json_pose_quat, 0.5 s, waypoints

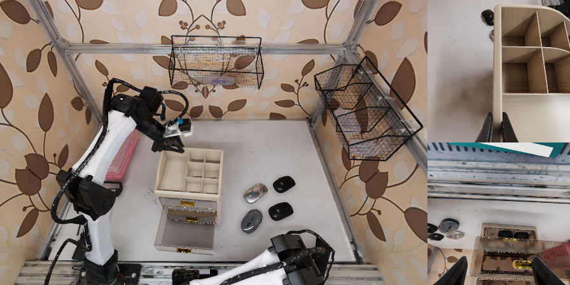R -14 -4 144, 53 -2 -85, -1 100 -3, 74. L 334 64 278, -5 -63 -77, -100 8 0, 9. Camera -129 -58 883, 63 1 -78, 1 -100 -1
{"right": {"position": [-0.014, -0.004, 0.144], "rotation": [0.277, -0.007, 0.961, -0.012], "gripper": 0.074}, "left": {"position": [0.334, 0.064, 0.278], "rotation": [0.247, 0.640, -0.690, 0.228], "gripper": 0.009}}

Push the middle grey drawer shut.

{"right": {"position": [0.017, 0.044, 0.136], "rotation": [0.285, 0.000, 0.959, -0.004], "gripper": 0.067}, "left": {"position": [0.334, 0.063, 0.278], "rotation": [0.243, 0.643, -0.689, 0.229], "gripper": 0.003}}
